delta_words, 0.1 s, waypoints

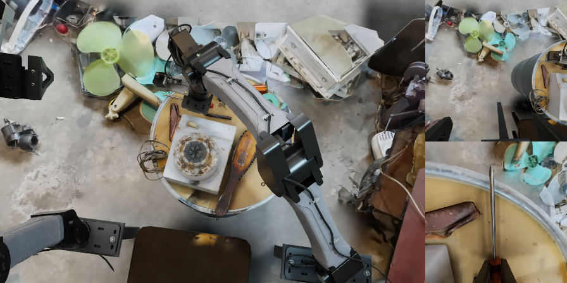R -41 802 328, -12 99 7, 26 -3 97, 13. L -335 518 264, 7 89 45, 99 -2 -13, 92. Camera 822, 0 97 26, 100 0 0

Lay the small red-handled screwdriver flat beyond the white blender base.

R down 2 tipaway 0 close 13
